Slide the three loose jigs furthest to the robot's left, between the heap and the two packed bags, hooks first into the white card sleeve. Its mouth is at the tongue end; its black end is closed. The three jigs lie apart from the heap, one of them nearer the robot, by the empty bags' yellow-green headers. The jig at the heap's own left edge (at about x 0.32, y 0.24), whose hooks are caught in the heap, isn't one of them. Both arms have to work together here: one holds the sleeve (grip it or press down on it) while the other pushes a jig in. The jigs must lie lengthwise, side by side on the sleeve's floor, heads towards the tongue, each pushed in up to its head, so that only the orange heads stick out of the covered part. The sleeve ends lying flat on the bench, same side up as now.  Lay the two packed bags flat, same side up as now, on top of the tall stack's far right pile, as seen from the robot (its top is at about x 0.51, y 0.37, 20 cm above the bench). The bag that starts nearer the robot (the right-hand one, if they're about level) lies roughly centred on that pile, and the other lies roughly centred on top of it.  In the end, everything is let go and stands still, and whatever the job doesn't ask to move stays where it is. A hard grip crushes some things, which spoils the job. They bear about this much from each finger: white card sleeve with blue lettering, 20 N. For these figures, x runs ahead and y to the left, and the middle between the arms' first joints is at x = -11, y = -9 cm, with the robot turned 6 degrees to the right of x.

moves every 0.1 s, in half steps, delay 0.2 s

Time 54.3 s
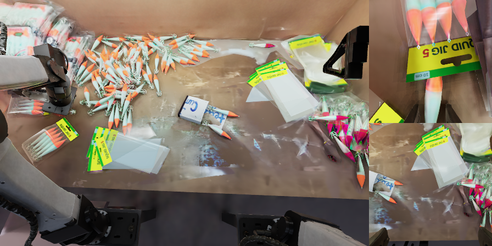C566 R569563301503589545600499496093 L391637326450586506510499599028

L501502499500498500495
L501502499500498500492
L501502501500500500492
L501502501500500500492
L501502501500500500492
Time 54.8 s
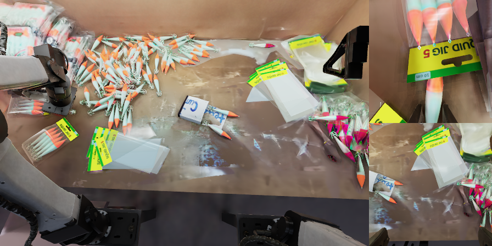C566 R569563301503589545600499496093 L391637325449586506510499599020

L503502500500500500493
L503502500500500500495
hold
hold
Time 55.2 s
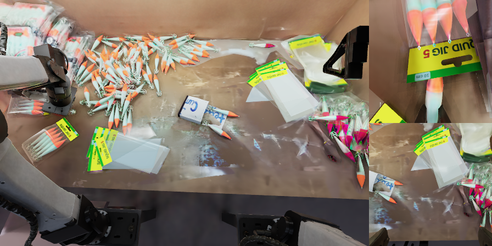C566 R569563301503589545600499496093 L390637325449586506510499599013

L501502499500500500506
L500502500
L500500500
hold
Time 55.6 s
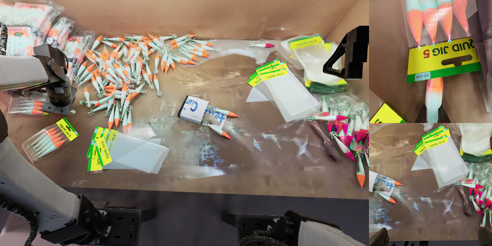C566 R569563301503589545600499496093 L390637325449586506510499599012

L501502499
L510500499
L517500498
L533498494
L548496494
L551476494
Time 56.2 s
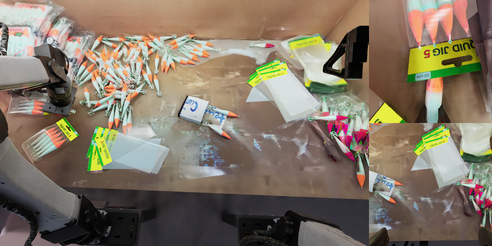C566 R569563301503589545600499496093 L391637325448585506509498600012

L546458491
L533440489496504496500
L523422493499510499500
L527418500501524501500
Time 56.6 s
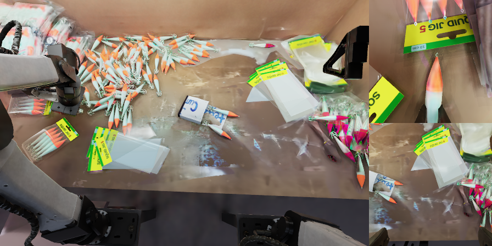C566 R569563301503589545600499496093 L398636325449586507511498599012

L535422506501538501500
L544430506501550501500
L548444499497556503500
L548450499496558501500
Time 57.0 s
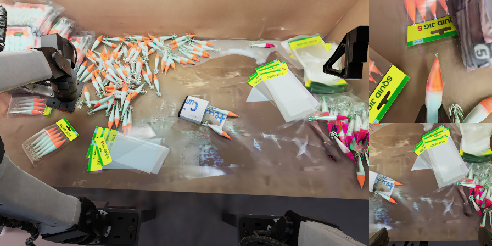C566 R569563301503589545600499496093 L402627325451586513520496598012

L549450506497560503500
L553458511500562503500
L558466510501562504500
L560476510501562504500
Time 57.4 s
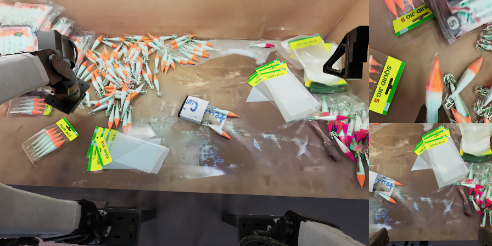C566 R569563301503589545600499496093 L410621324457587523545498590012

L560478513503562503500
L560476515506560503500
L562476517507560502500
L563474518508560503500
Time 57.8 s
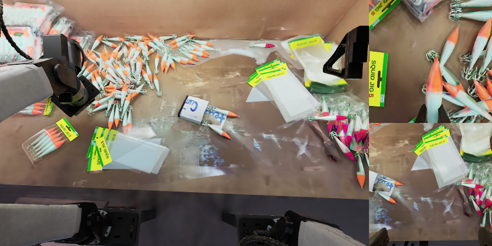C566 R569563301503589545600499496093 L419621323466588533568499573012

L563474518508562503500
L564474517508562503500
L564474517510562502500
L567476517510562502500
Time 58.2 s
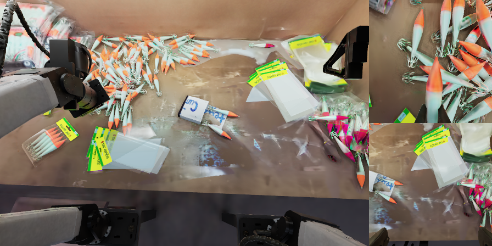C566 R569563301503589545600499496093 L429621323477589540585498552012

L567476517510562502500
L567476517510562502500
L569474516510562502500
L567474514511562501500
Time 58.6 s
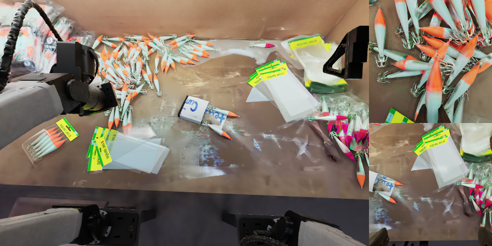C566 R569563301503589545600499496093 L438621323489589545596498527012

L569472513510562499500
L569472513510562499500
L572472513510562499500
L573472515511562498500
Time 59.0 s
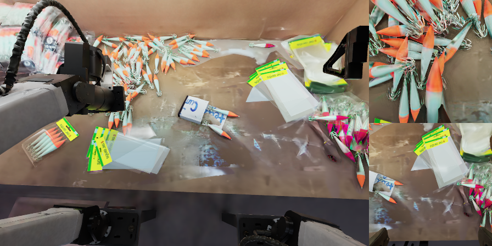C566 R569563301503589545600499496093 L447621323503589545600497500012

L573472515511562498500
L573472517510564499500
L576474518510564499500
L574474516509564498500
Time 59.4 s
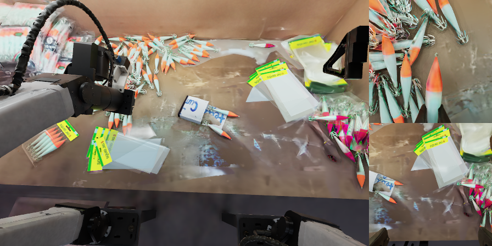C566 R569563301503589545600499496093 L457621322516589543596496473012

L575476510509564498500
L573476509507562496500
L575476508507564496500
L575478508507564496500
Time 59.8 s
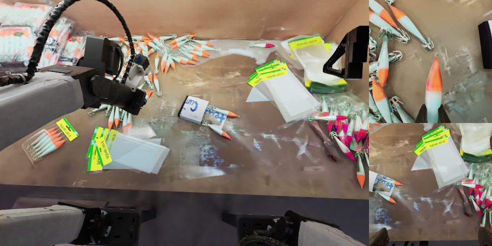C566 R569563301503589545600499496093 L466620323528588537585495447012

L575478505507564496500
L575478502506564495500
L575478502506564495500
L574478500506564495500
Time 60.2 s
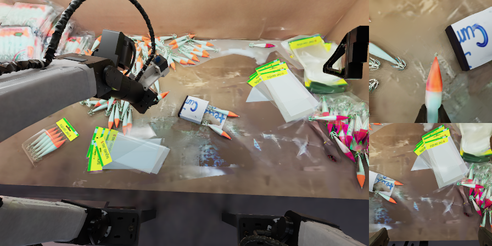C566 R569563301503589545600499496093 L476620323538588528567495426012

L574480498506564495500
L574480495503564494500
L574482495503564494500
L572482493502562493500
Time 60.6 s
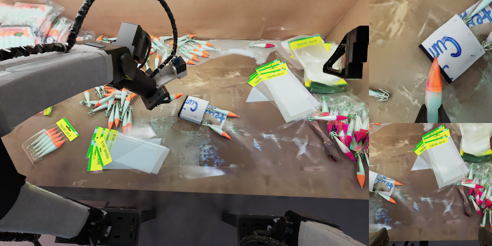C566 R569563301503589545600499496093 L486620324544588516544495410012

L564482490502560493500
L549482488502546493500
L543482488500542494500
L539482489499536493500
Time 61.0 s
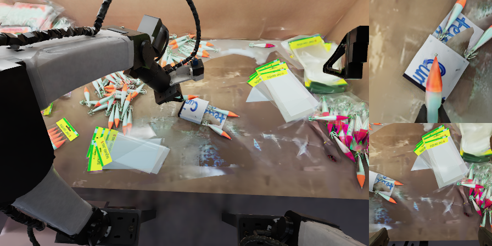C566 R569563301503589545600499496093 L495620324547588504518495402012

L540482493499534493500
L534484490499530493500
L530484489499528493500
L530484491499526493500
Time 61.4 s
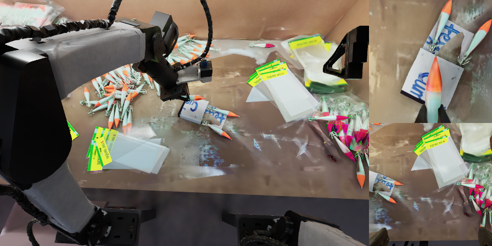C566 R569563301503589545600499496093 L500620324548588497503495400012

L531484493499524493500
L531484493499524493500
L524484491499520493500
L519484494498514491500
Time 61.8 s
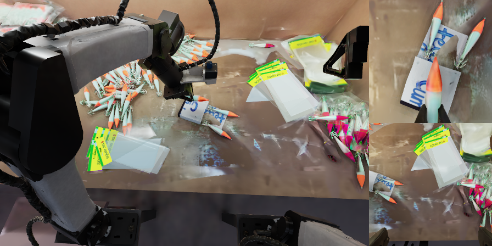C566 R569563301503589545600499496093 L503620324547588493494495400012

L513484494498510491500
L513484496498508491500
L514484498499508493500
L514486498499508493500
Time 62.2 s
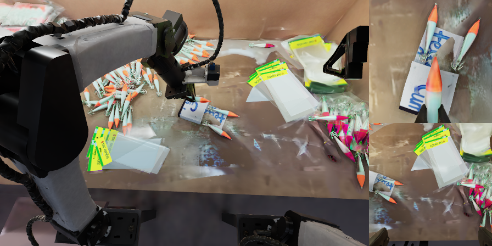C566 R569563301503589545600499496093 L504620323547588491489495401012

L511488498499506493500
L507492496499504496500
L504496496
hold
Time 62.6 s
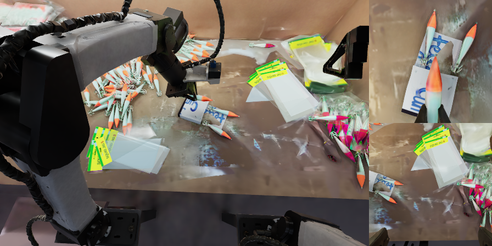C566 R569563301503589545600499496093 L505618323549587489487495401012

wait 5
L516506494500504500500
L536512486500508500500
L559520476500514500500
L574524471500516500500
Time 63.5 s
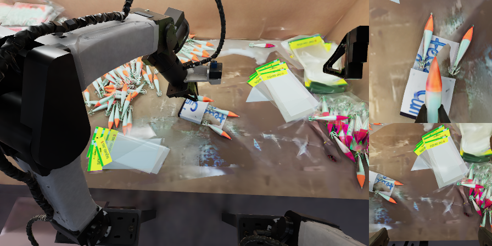C566 R569563301503589545600499496093 L506618322549586487485494401012

L578524472501516499500
L576526477501516499500
L573528479504514499500
L564528485501510499500
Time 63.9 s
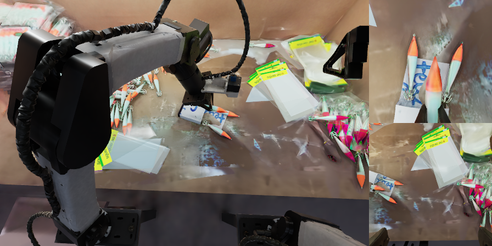C566 R569563301503589545600499496093 L518622316547586481473493404012

L541538492
L521542502501500499500
L508542506
L501534507
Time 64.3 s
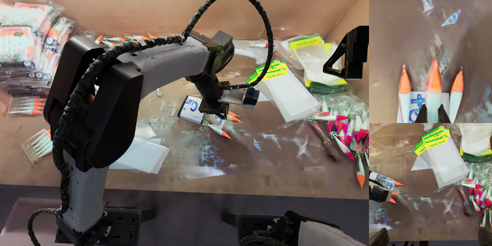C566 R569563301503589545600499496093 L528627311545586477464493407012

L494532505
L488532505
L486532505
L484528504
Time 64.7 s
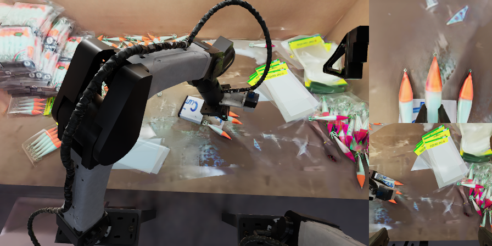C566 R569563301503589545600499496093 L529631312546586478464495407012

L481522506
L477516510
L474516510
L477514507
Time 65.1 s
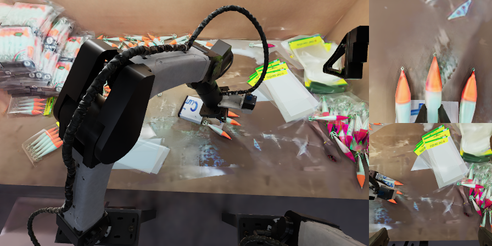C566 R569563301503589545600499496093 L528633312546586478465495407012

L481516503
L484516501
L486516499
L486516499
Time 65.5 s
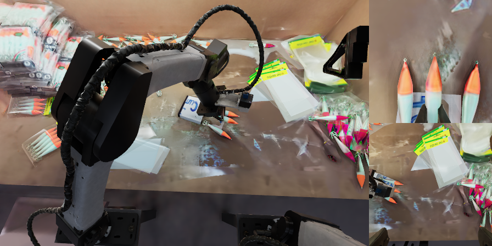C566 R569563301503589545600499496093 L527634314546586478466495406012

L487514501
L489512502
L487512501
L487512501
L490510501
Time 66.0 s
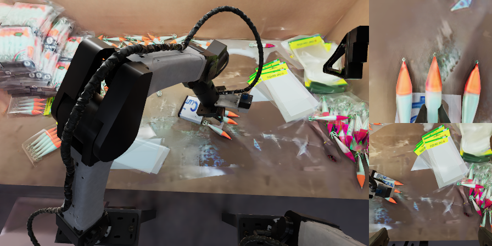C566 R569563301503589545600499496093 L527634313546586478465495406012

L494506503
hold
hold
hold
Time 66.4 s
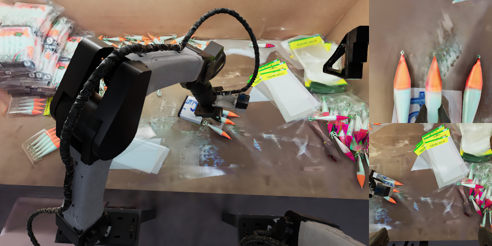C566 R569563301503589545600499496093 L525636314546586478466494406012

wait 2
L499500499500500500514
L500500500500500500510
L500500500500500500506
hold
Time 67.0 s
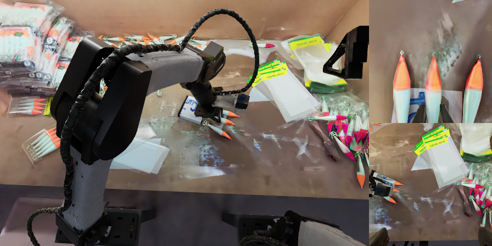C566 R569563301503589545600499496093 L525636314546586478466494406020

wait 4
L501490501
L500480500
L499464501497496503500
L496448504494490505500
L491442508488478511500
L483444511481468515500
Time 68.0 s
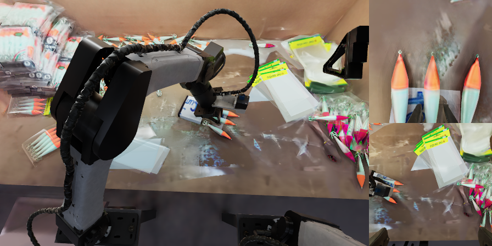C566 R569563301503589545600499496093 L525635314545586477466493406023

L474450507475460520500
L470454506472454523500
R496510501500494500495 L469462504469452526500
R491518505500490500495 L467468503468452527500
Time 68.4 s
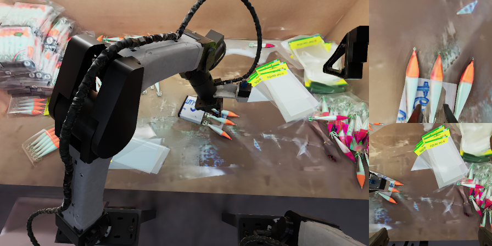C566 R569563301503589545600499496093 L524628316545586476479485404023

R480542510497476500494 L464476503465452524500
R470556517500464500494 L460484504462452524500
R461568522503454500494 L457492501458454519500
R455568528506448500494 L460492504457456512500
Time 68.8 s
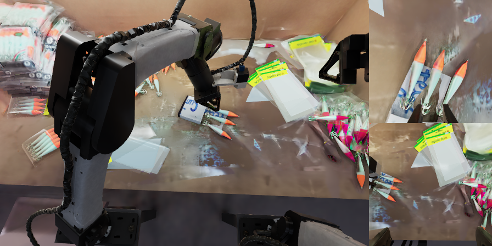C566 R569568302501591542600499500087 L520623318543587474501471404023

R465540524508458500494 L473490497467466508500
R465540527508458500494 L476488498467468506500
R461548528508454500494 L479486498466466504500
R465544521506462500494 L486486497472474502500
